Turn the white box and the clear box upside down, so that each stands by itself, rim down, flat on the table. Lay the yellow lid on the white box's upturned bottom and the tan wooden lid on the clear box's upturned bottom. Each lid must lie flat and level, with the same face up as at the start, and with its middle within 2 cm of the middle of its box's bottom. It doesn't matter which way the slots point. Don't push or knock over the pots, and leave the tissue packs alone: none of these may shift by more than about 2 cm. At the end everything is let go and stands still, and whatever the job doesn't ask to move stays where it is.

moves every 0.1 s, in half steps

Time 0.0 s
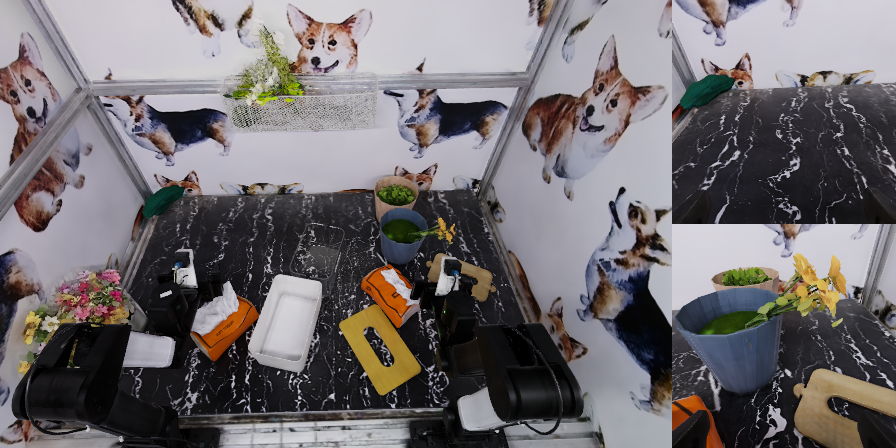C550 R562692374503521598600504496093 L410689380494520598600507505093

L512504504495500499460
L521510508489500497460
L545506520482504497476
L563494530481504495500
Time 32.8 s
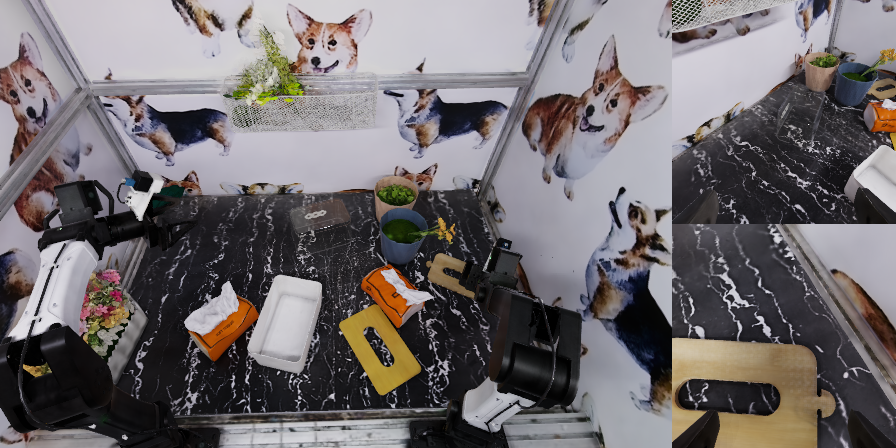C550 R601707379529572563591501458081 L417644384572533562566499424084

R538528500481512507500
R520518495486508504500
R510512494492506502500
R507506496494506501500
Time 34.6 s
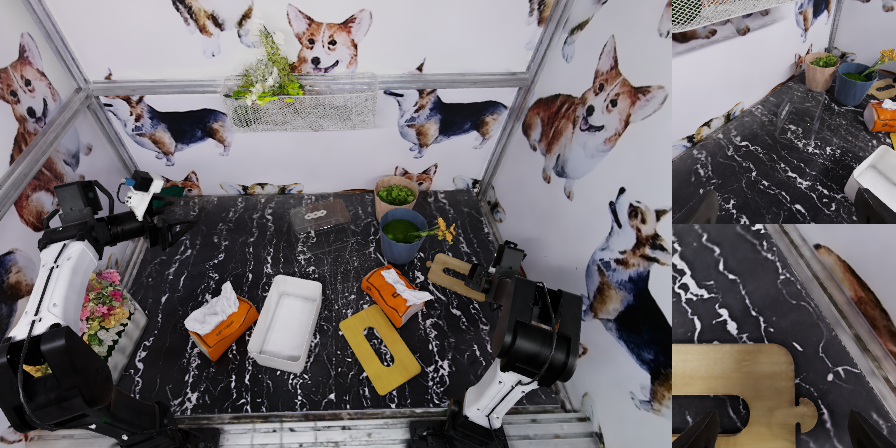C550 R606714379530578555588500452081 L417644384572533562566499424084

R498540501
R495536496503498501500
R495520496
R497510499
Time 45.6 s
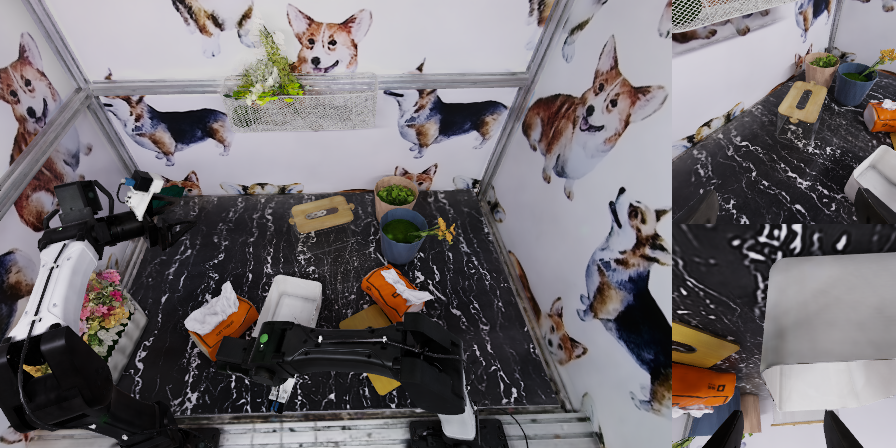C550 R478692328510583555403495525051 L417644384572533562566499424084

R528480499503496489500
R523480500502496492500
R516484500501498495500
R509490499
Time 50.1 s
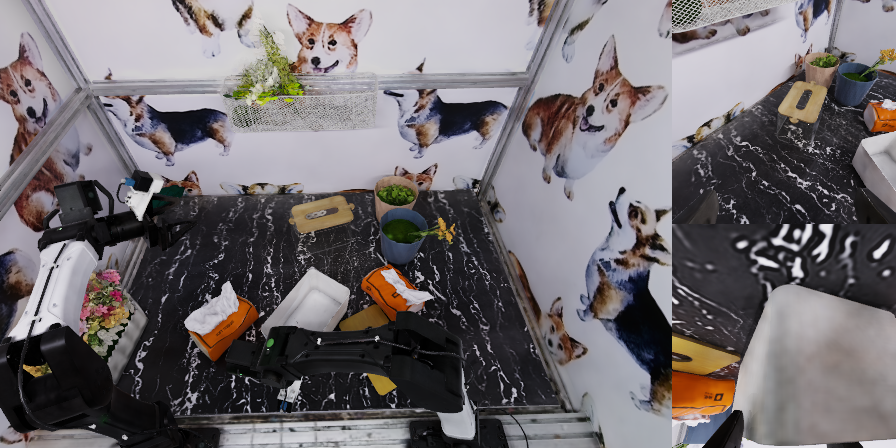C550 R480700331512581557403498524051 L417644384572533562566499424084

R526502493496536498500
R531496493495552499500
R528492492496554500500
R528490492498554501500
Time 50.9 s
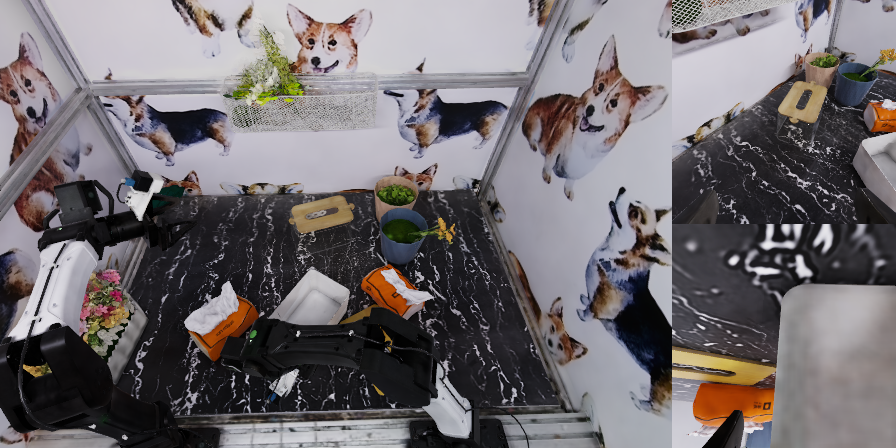C550 R484703331531582549416500554051 L417644384572533562566499424084

R504484495500508500500
R504482495
R502482496
R502484496
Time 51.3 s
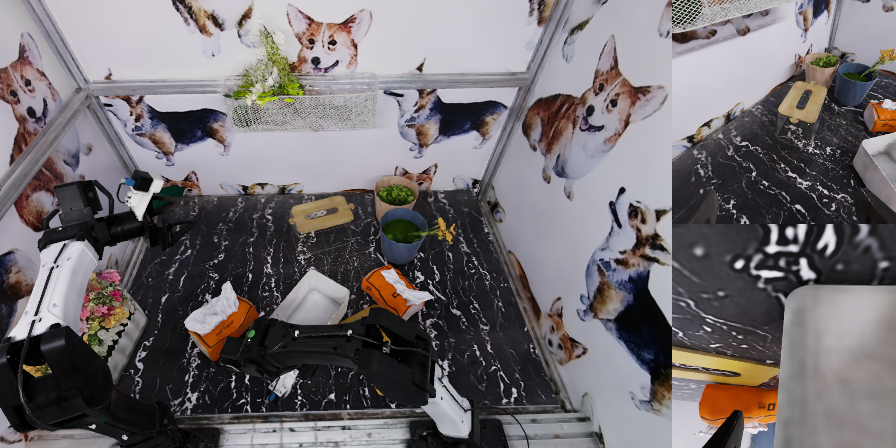C550 R485703330533582547417501556051 L417644384572533562566499424084

R502484499
R499484503
R497486507505500504500
R494486506505500504500
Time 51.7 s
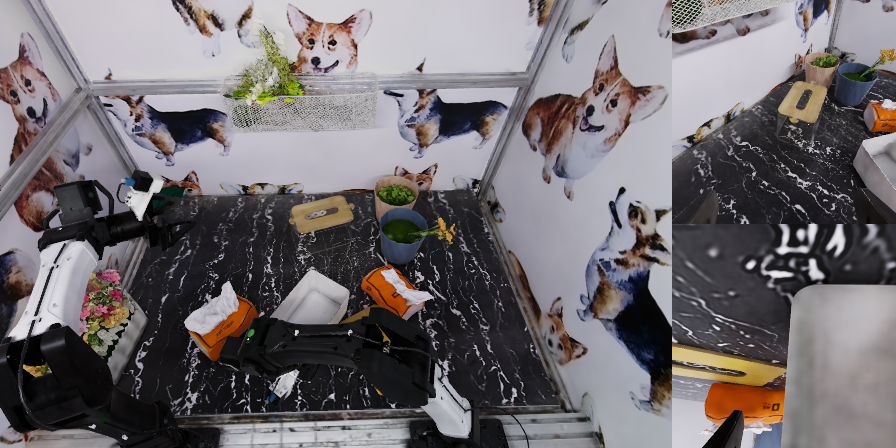C550 R485703329534582545418503557051 L417644384572533562566499424084

R494488506505498504500
R494490506505498504500
R497490507
R496492505
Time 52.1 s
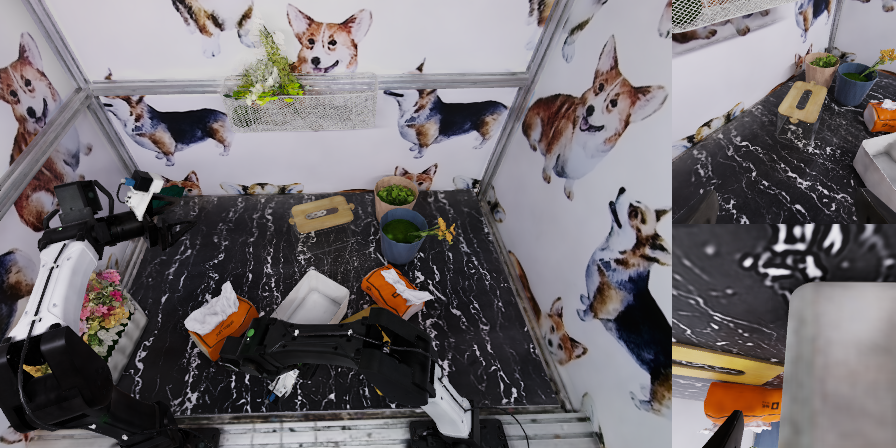C550 R485703330534582546418502557051 L417644384572533562566499424084

R498492504
R497494502
R497494502
R498496501
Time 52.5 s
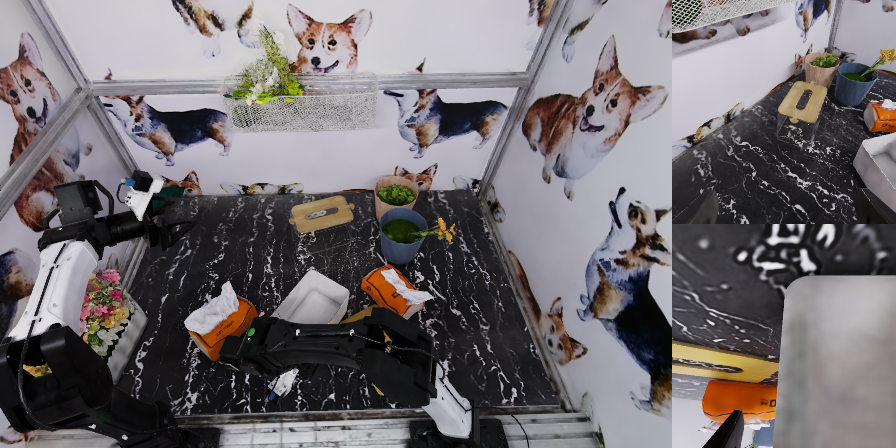C550 R485701330533582547418500557051 L417644384572533562566499424084

hold
hold
R502504499
R503504498
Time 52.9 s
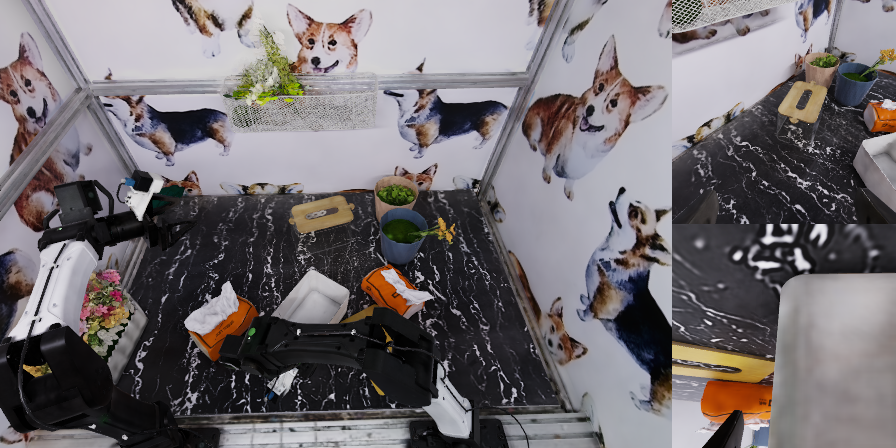C550 R484701330532582547418499557051 L417644384572533562566499424084

R503504498
hold
hold
hold
hold
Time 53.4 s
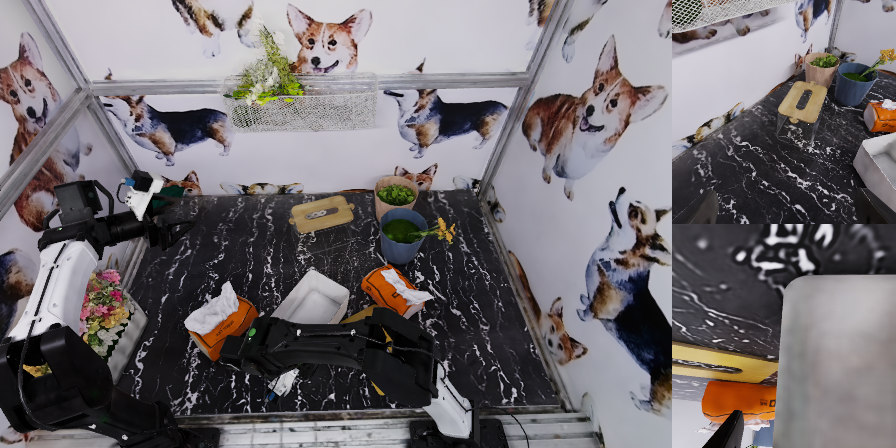C550 R485702330532582547418500557051 L417644384572533562566499424084

R500500500500500500460
R500500500500500500460
R500500500500500500468
R500500500500500500488
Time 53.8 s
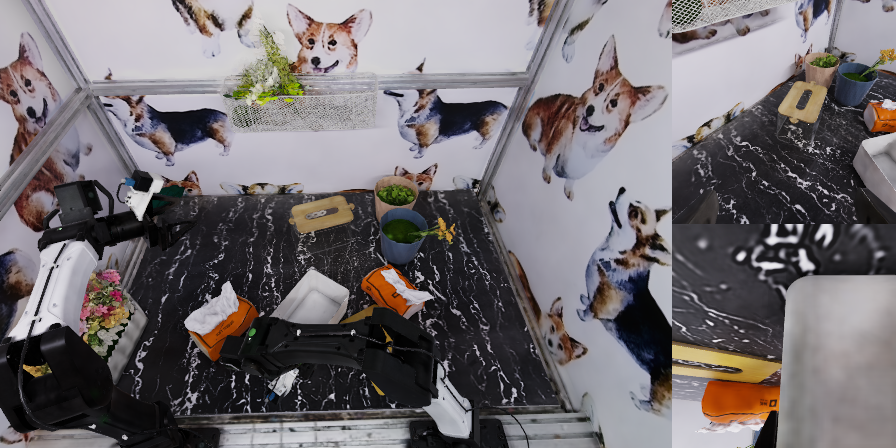C550 R485702330532582547418500557007 L417644384572533562566499424084

R500500500500500500494
R500500500500500500494
R500500500500500500494
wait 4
R498484501499504503494
R498466501500506504494
R485444509503518528494
R474422518507530550494
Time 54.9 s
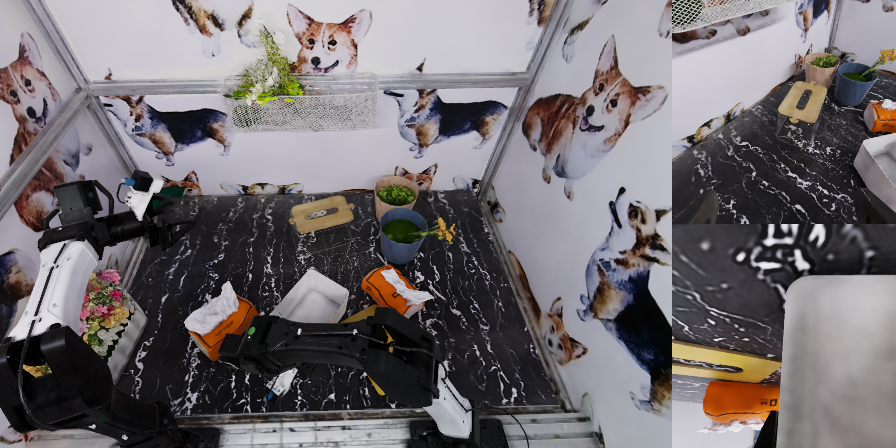C550 R484699330530584546419497558007 L417644384572533562566499424084

R460412531510544574494
R445410545513552590494
R432422553513554598494
R422434557511552599494
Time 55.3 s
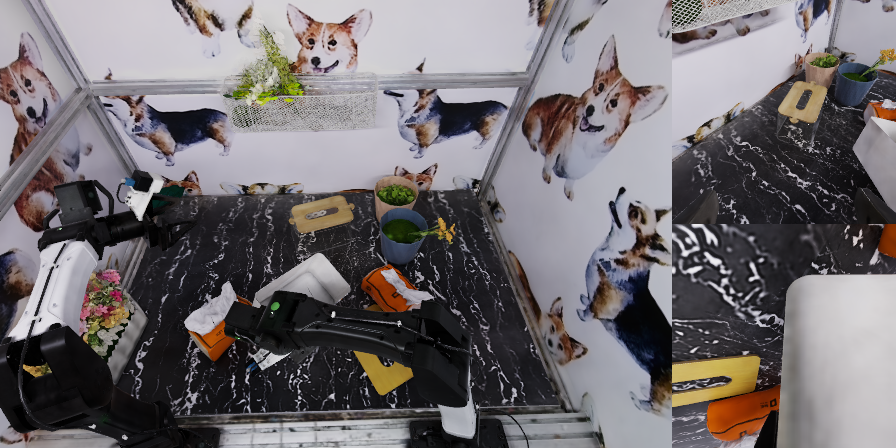C550 R479686334506588546440466573007 L417644384572533562566499424084

R413448558508548598494
R402454562505544600494
R391452567505540605494
R384446571506538609494
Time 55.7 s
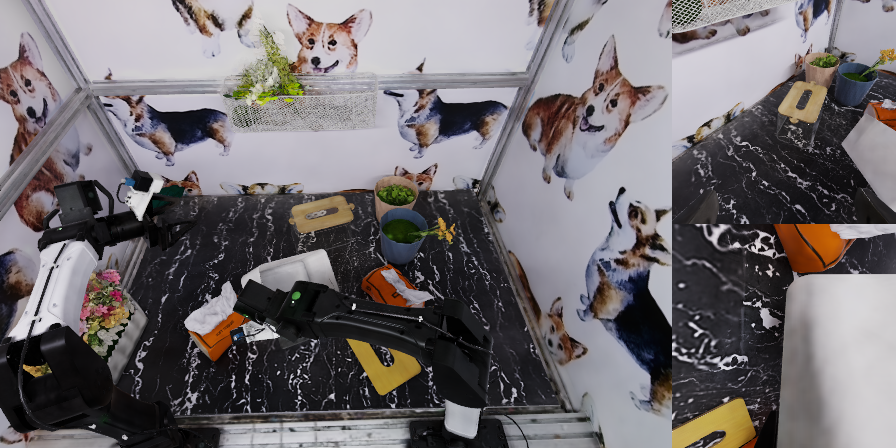C550 R470684341482586548473448581007 L417644384572533562566499424084

R382438572505534612494
R383428574504530615494
R392422576504528617494
R399412576505524619494
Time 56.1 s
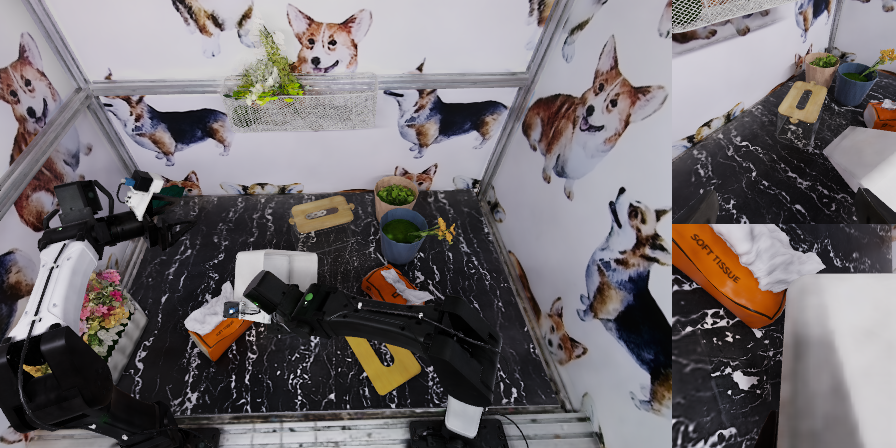C550 R460684349457574552508446584007 L417644384572533562566499424084

R408406572506522618494
R414404571505518616494
R422402569505516616494
R429404572507514615494
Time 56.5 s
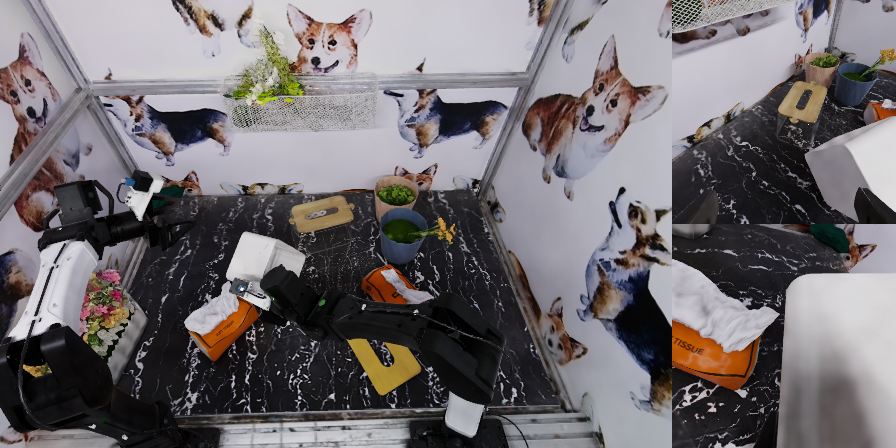C550 R453682356436553556537457582007 L417644384572533562566499424084

R440414570508512612494
R451428565507510608494
R464436557508508605494
R476438552507506604494
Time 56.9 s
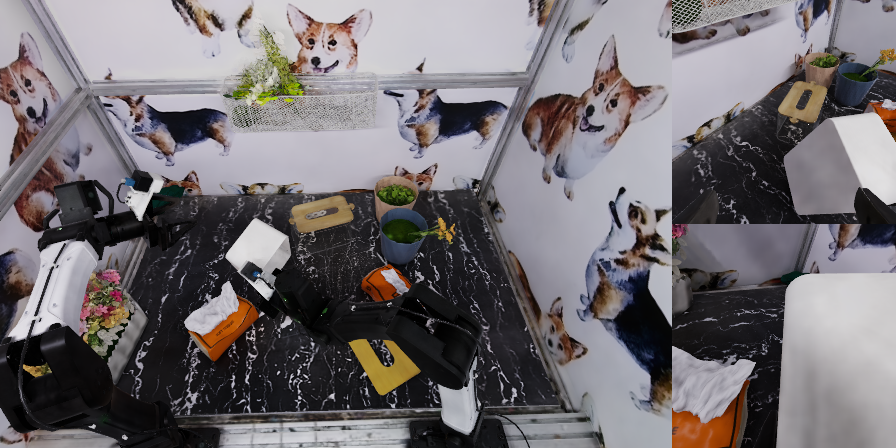C550 R448682364426526562557477579007 L417644384572533562566499424084

R490456541507504592494
R503470531506502579494
R507486519507500561494
R507500512507498545494
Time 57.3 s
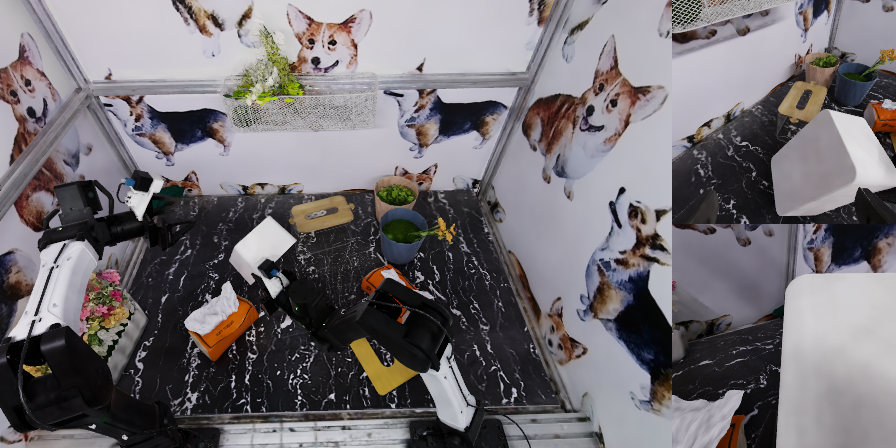C550 R448685369424505564564495576007 L417644384572533562566499424084

R504508507505496532494
R503516505504496521494
R502512503504496514494
R502510503502496511494
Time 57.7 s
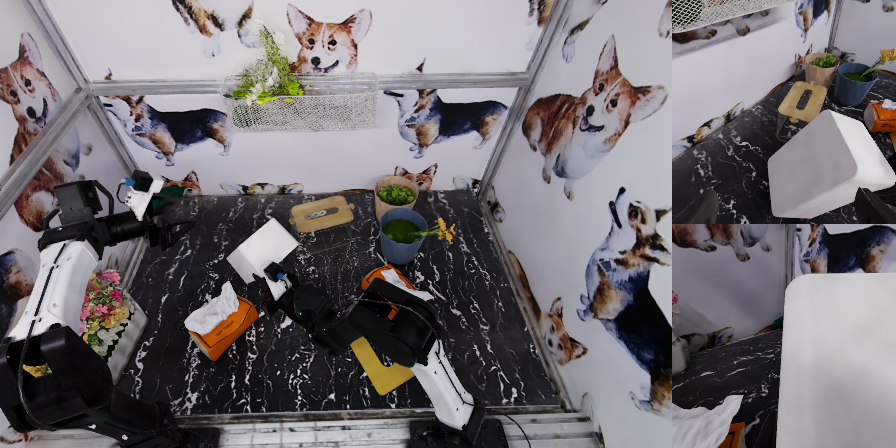C550 R448686369424498564564498576007 L417644384572533562566499424084

R502508503501496509494
R502508503501496509494
R501508502502496508494
R501508502501498506494
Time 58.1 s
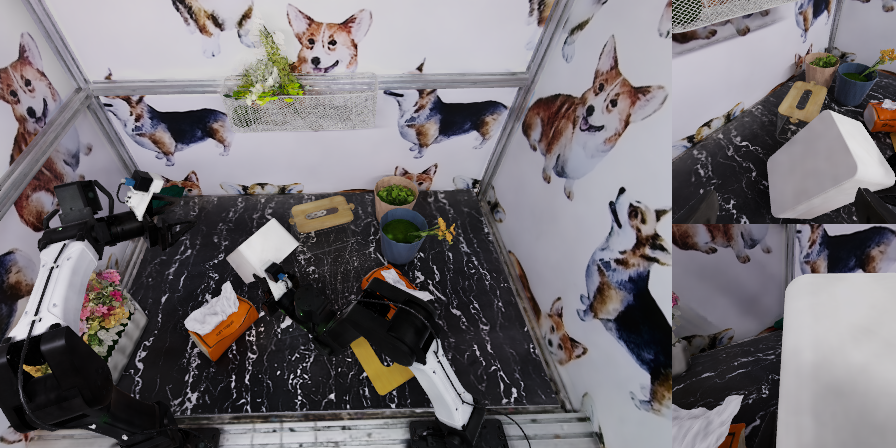C550 R449686369423497564564499577007 L417644384572533562566499424084

R501506502501498506494
R501504502
hold
hold
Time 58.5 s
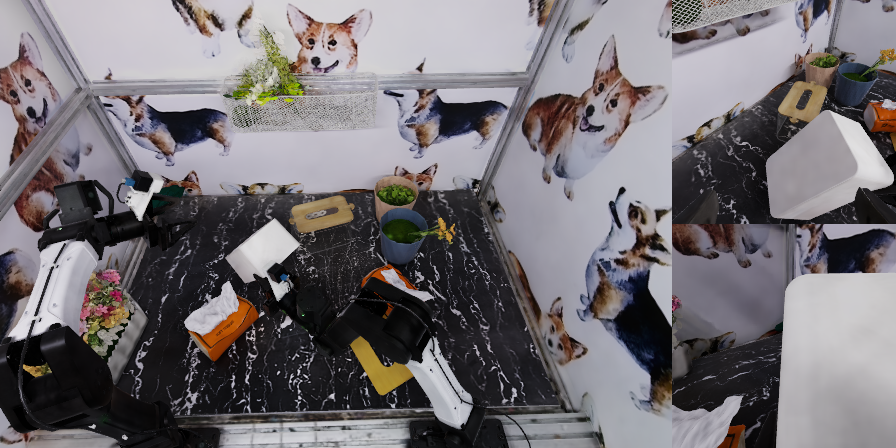C550 R449687370423495563563500577007 L417644384572533562566499424084

hold
hold
R500502500499500498540
R500500500499500498540
R500502500499500498540
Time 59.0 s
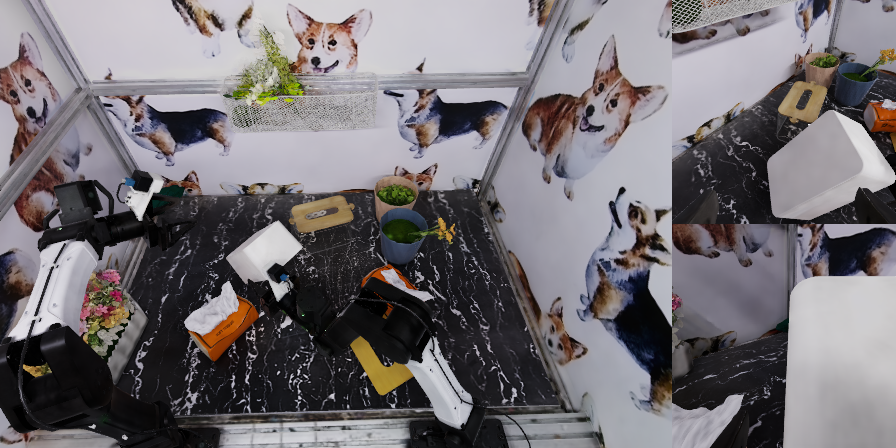C550 R449687369423495563563500578047 L417644384572533562566499424084

R500500500500500500540
R501498502500502500534
R501496502500502500516
hold
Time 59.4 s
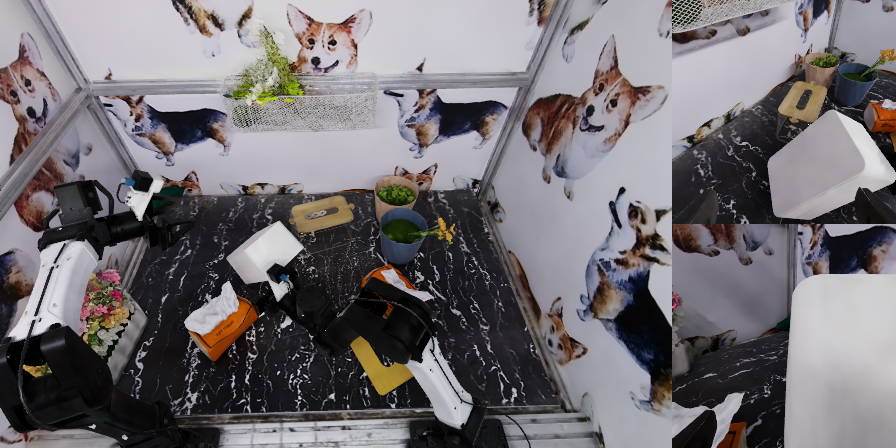C550 R449687369422496563563500578084 L417644384572533562566499424084

hold
R500496500
R500494500
R500496500
R506502494499500498500
R513510487497502495500
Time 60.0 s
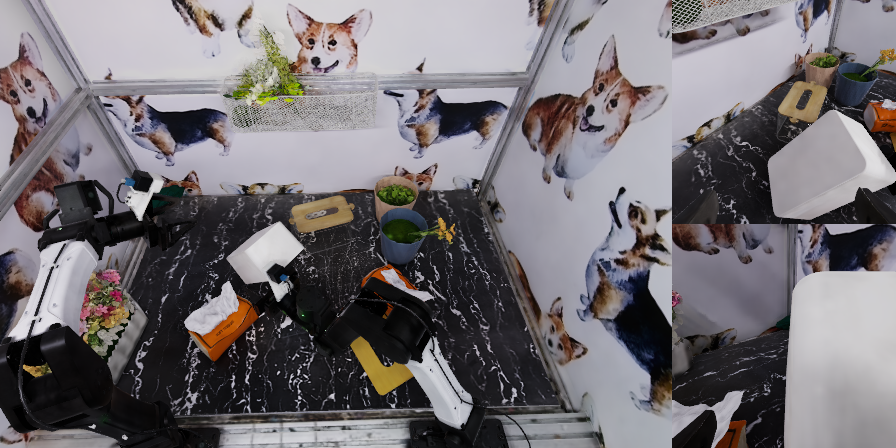C550 R449689369422497563563500578084 L417644384572533562566499424084

R523522476493502493500
R526522470492502491500
R525516464492500491500
R520506460494500494500
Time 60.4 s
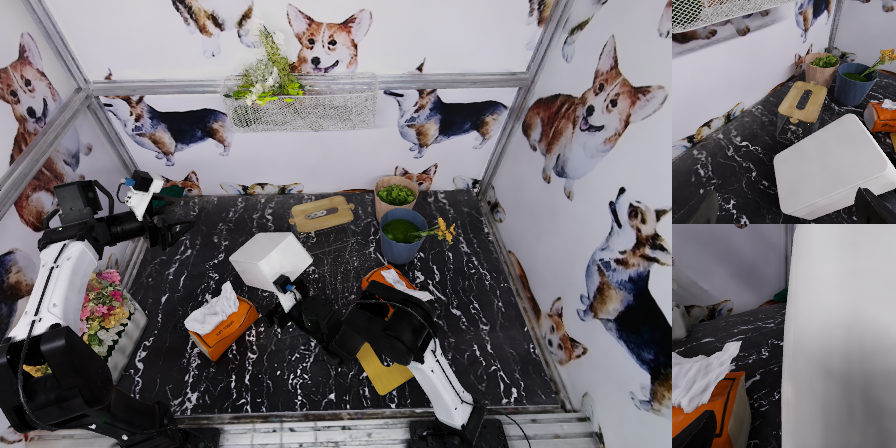C550 R454698365424509564564499577084 L417644384572533562566499424084

R518506461492498495500
R518514463491500494500
R519520470490500492500
R519522474490500492500
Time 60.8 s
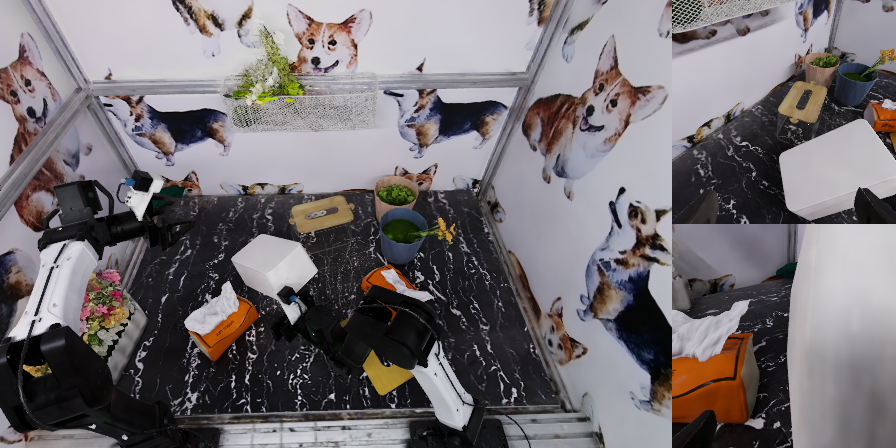C550 R459705359424519563564499577084 L417644384572533562566499424084

R519524477490500492500
R520524479491500494500
R515522479491500494500
R514522480491500494500
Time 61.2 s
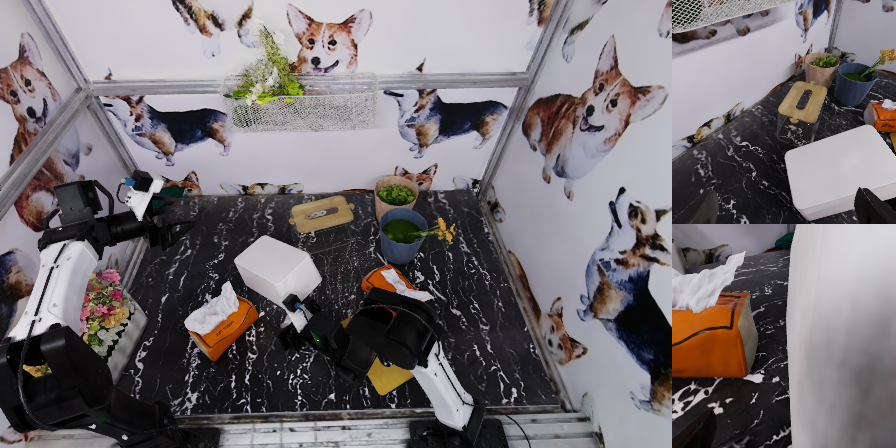C550 R463713356427529561564499577084 L417644384572533562566499424084

R514520480492500495500
R515518479495500496500
R522506475
R524494471
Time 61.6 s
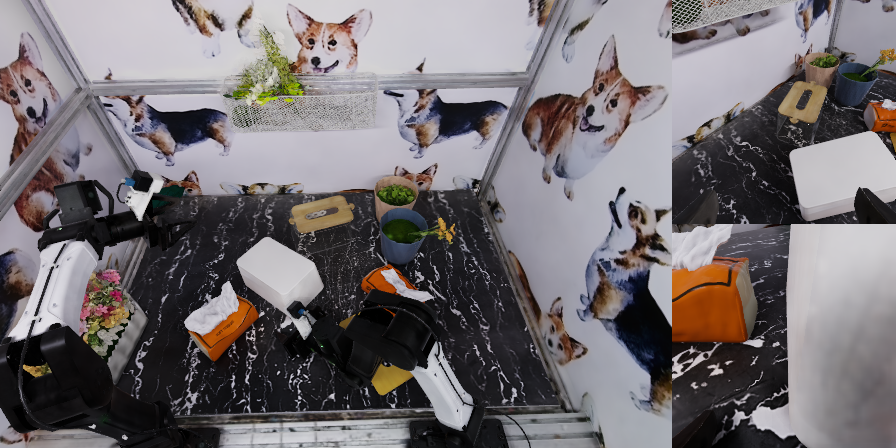C550 R467718352428536560564500577084 L417644384572533562566499424084

R532478464501500506500
R537466461504498507500
R530462468504498507500
R515456479507498507500
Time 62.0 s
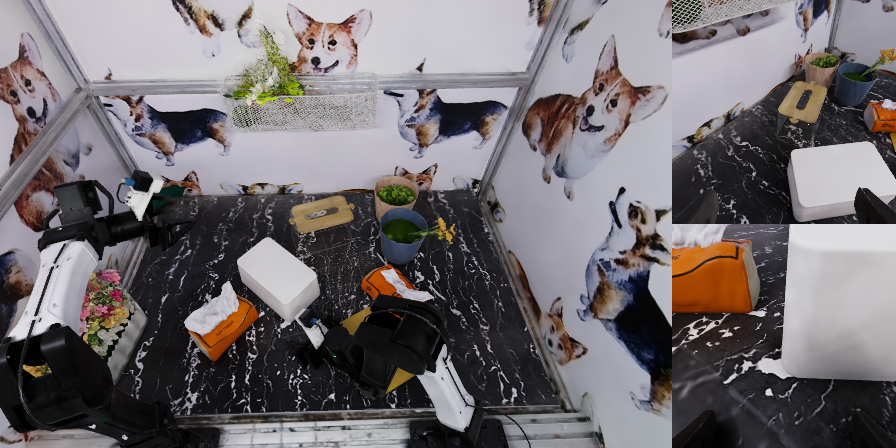C550 R475718347429538559564500577084 L417644384572533562566499424084

R499458491508498509500
R492462495508498509500
R492470498507500507500
R492472498505500509500
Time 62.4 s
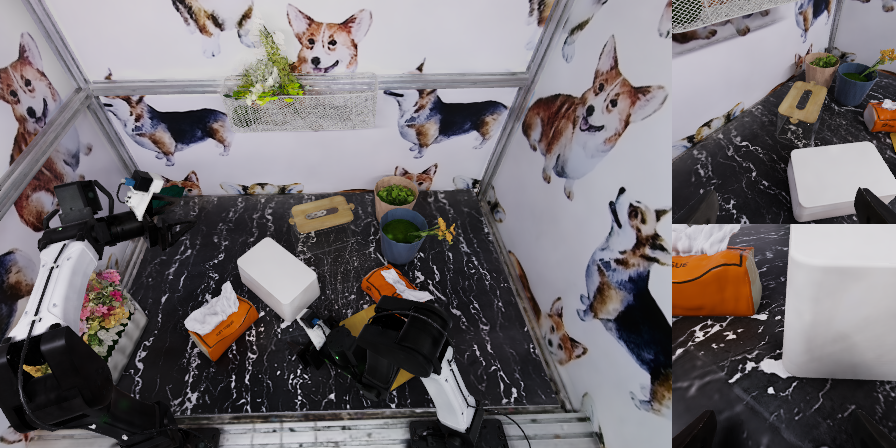C550 R475717346429537559564500577084 L417644384572533562566499424084

R492472498505500509500
R493472500505498509500
R493474500504498507500
R494482501503500505500
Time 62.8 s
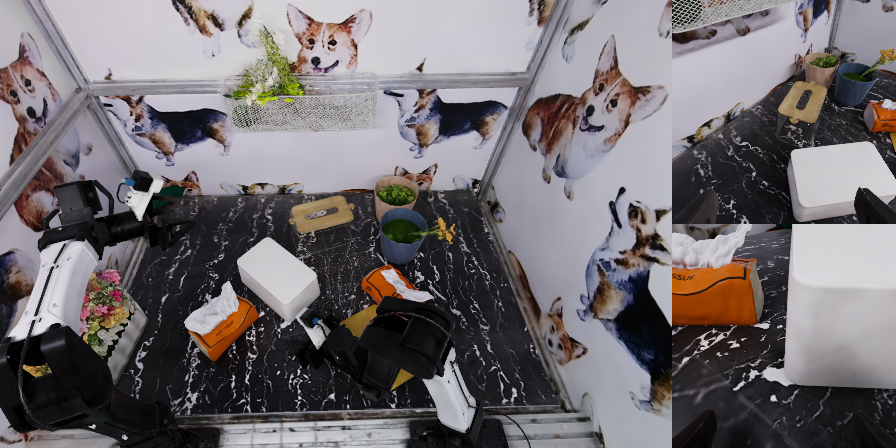C550 R474714346428534560564500577084 L417644384572533562566499424084

R497492499
hold
hold
hold
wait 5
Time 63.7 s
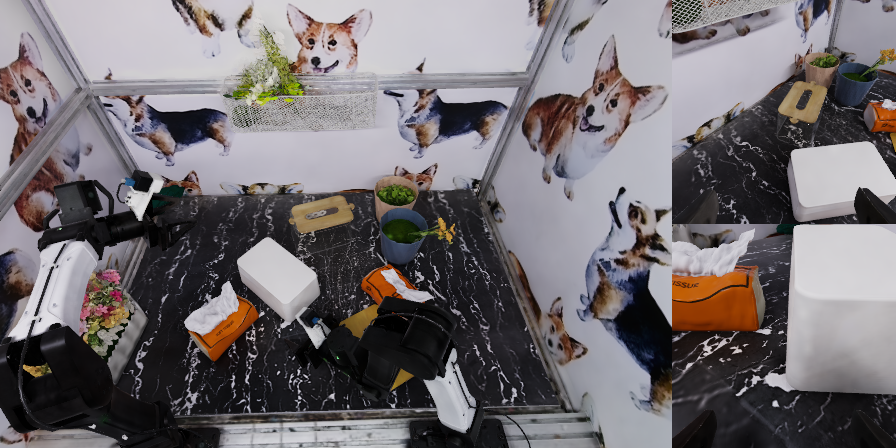C550 R474713346427533560564500577084 L417644384572533562566499424084

R510510496493502493488
R519518493489504486488
R541516487478508476493
R558514481470514469500
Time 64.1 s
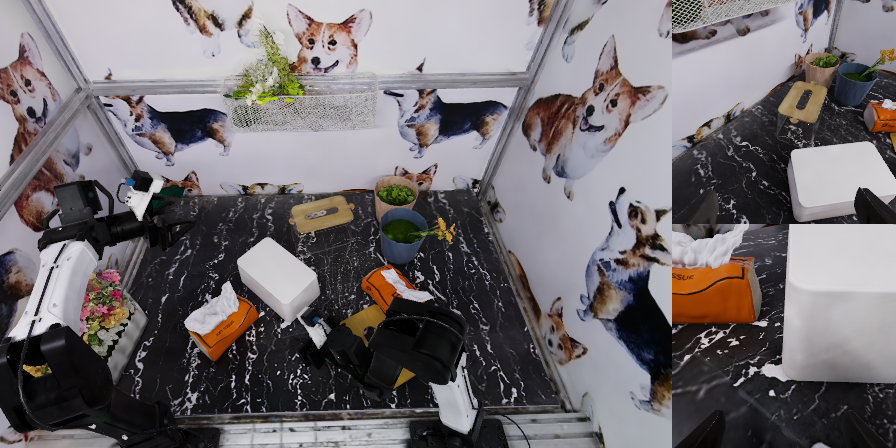C550 R477712345430539560565500576074 L417644384572533562566499424084

R578514474464518464500
R594524470459522460500
R615542462456526454500
R629552458452530452500
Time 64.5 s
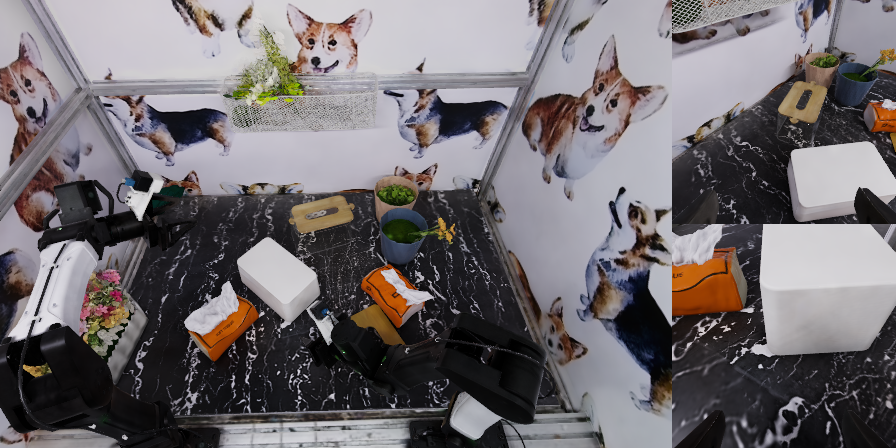C550 R486706342440553560572503570074 L417644384572533562566499424084

R644554452453534454500
R655552450456538454500
R650550450462536460500
R638544453467534466500
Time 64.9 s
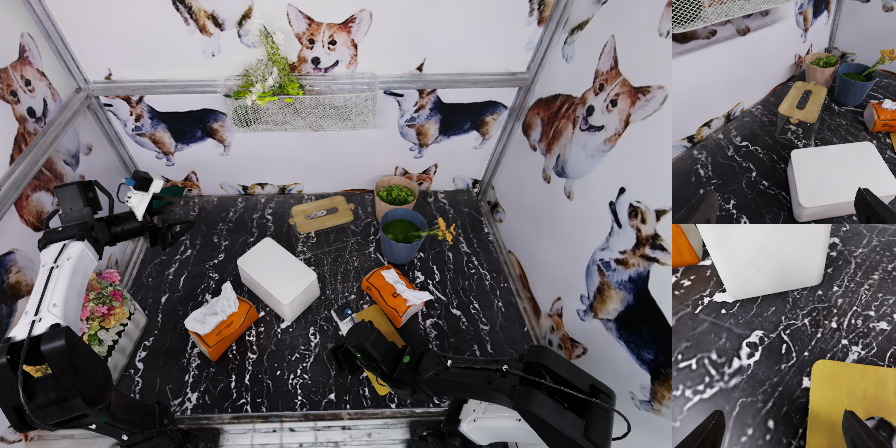C550 R503707336456568558582503558074 L417644384572533562566499424084

R606540463474526473500
R578532474482520478500
R553528484487514482500
R539524490490510487500
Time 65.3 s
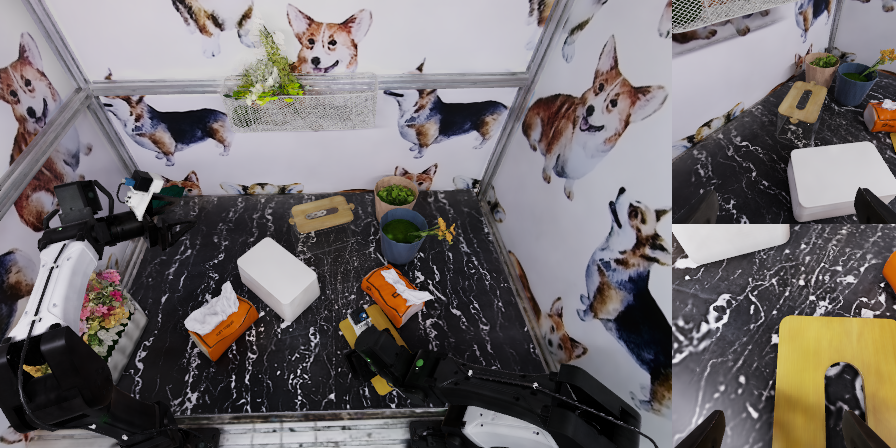C550 R512709333465574557586502551074 L417644384572533562566499424084

R529518494492508491500
R523514495495506491500
R520512497496506493500
R517510497496504493500
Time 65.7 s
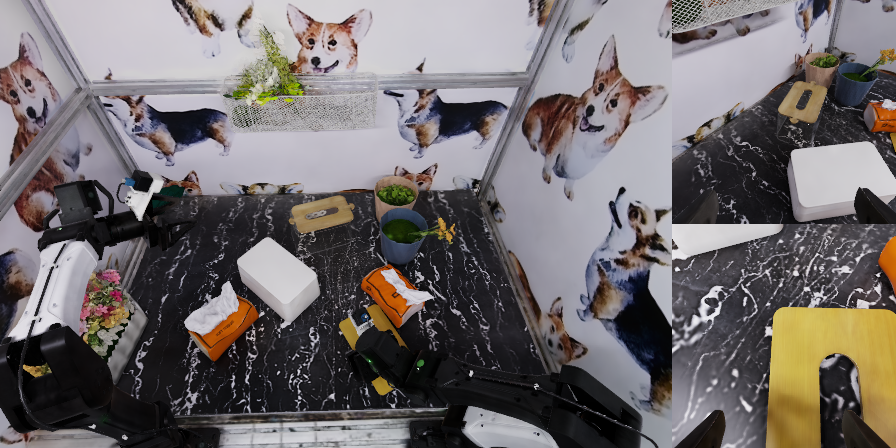C550 R514710332467576556587501550074 L417644384572533562566499424084

R515508498497504495500
R511506498
R506504499
R503502501
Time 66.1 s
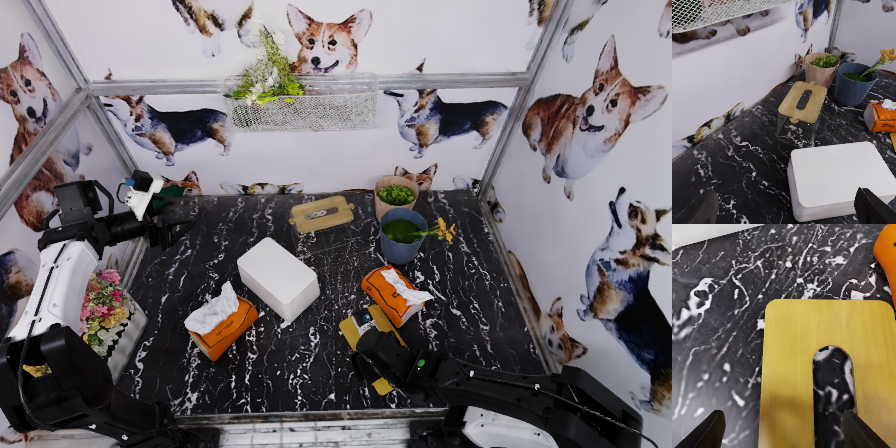C550 R515711332469577556587500549074 L417644384572533562566499424084

hold
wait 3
R495508503501500502500
R491518505503500505500
R490534504
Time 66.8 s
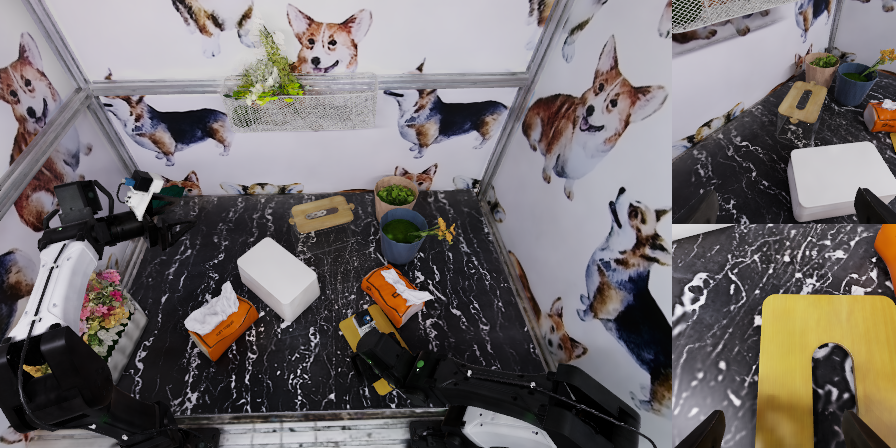C550 R516714332470578555587499548074 L417644384572533562566499424084

R489540505
R490530506503500505500
R488518507503500505500
R485502507504498507500
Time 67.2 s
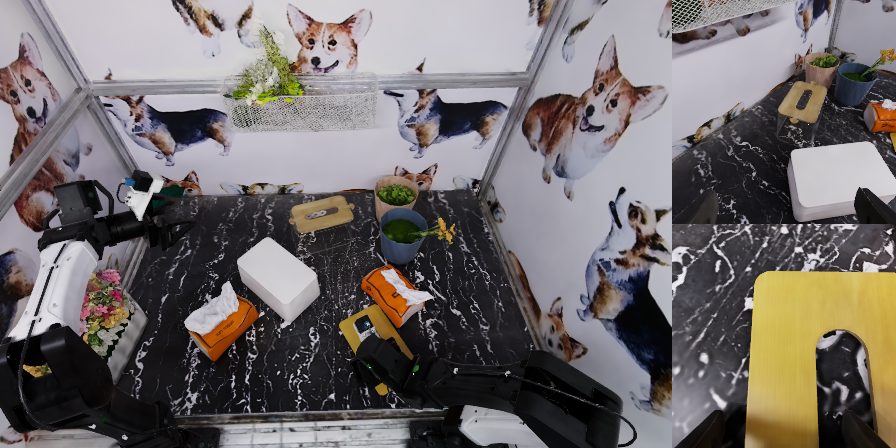C550 R516719331470578555588499548074 L417644384572533562566499424084

R490502504
R494502501
R496502500
R496502500
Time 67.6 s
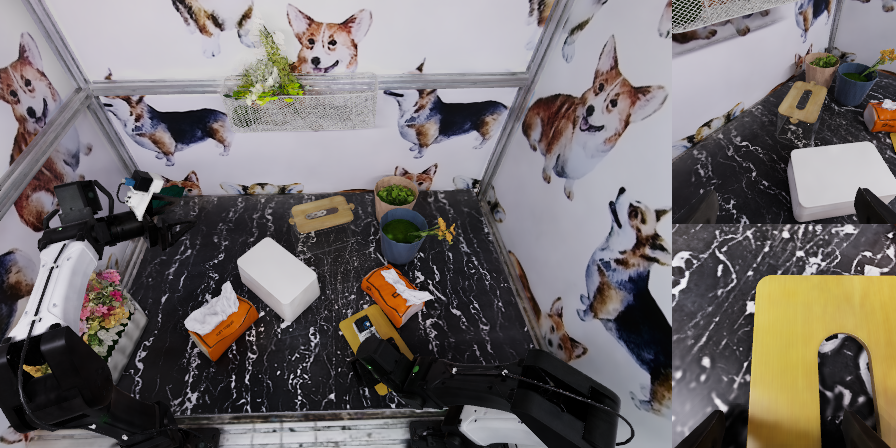C550 R516719332470577556588500548074 L417644384572533562566499424084

R496502500
R496500500
hold
hold
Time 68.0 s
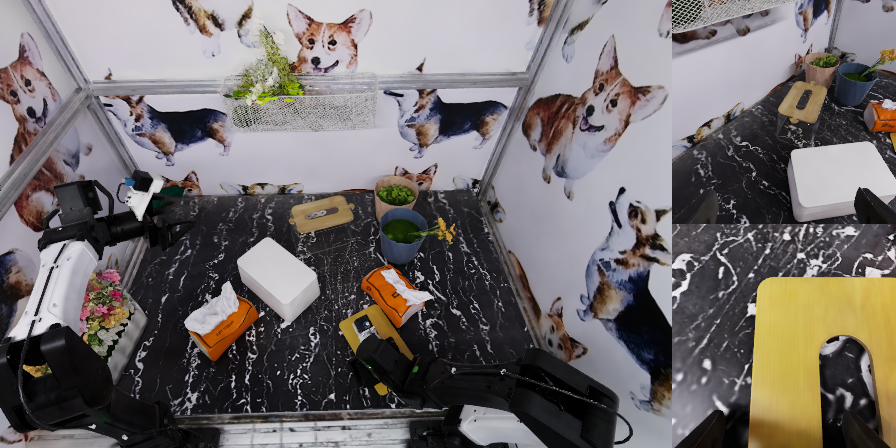C550 R516719332469577556588500548074 L417644384572533562566499424084

hold
R497500499500498500460
R499502498500498500460
R499502498499500498460
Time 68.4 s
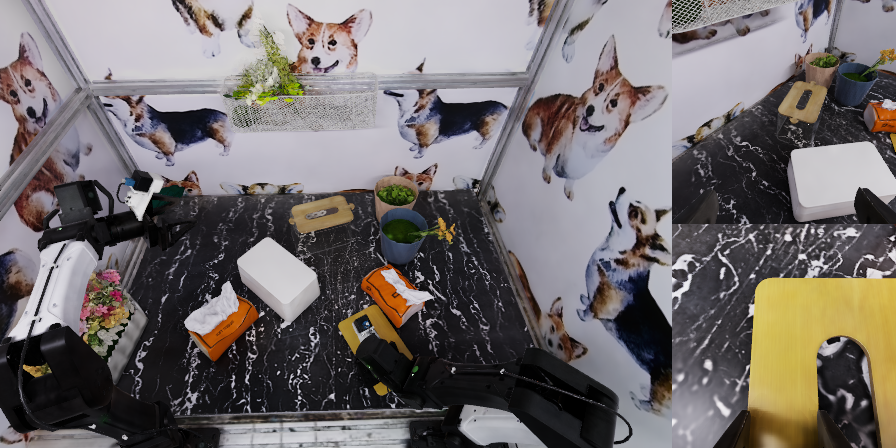C550 R515719332469577556588500548042 L417644384572533562566499424084

R499502498499500498460
R499502498500500500460
R502502499499500498460
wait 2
R503494498
R507486496497500495490
